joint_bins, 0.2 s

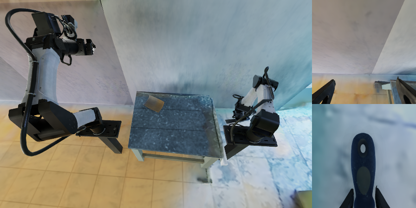R joints -22 186 89 20 21 56, 316 -569 15, 6 -40 -91, -98 -17 1, 31. L joints 17 52 64 -48 14 9, 275 424 707, 83 0 -55, 1 -100 1, 92. Camera -289 24 1077, 57 9 -82, 8 -100 -5

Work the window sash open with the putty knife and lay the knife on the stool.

129 116 115 129 128 128 0 128 128 128 128 128 128 255
